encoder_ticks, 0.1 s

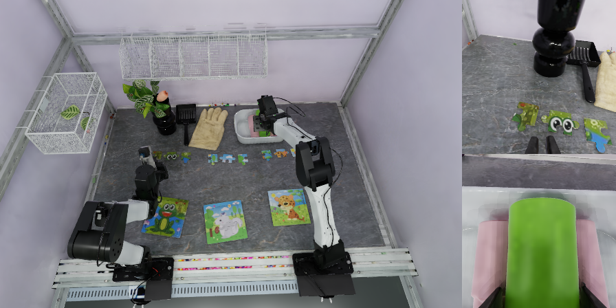R joints 17 138 111 -25 10 10, 589 -153 61, 63 2 -78, 5 -100 1, 56. L joints -8 84 19 47 -12 -9, 380 295 112, 94 10 -31, 13 -99 7, 6. Camera -144 12 970, 53 -1 -85, -3 -100 0
2241,3614,3309,1758,2156,2167,56,1960,3007,2266,2581,1908,1942,6

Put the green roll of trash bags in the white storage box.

2241,3589,3342,1721,2161,2164,57,1878,2995,2271,2556,1860,1948,0
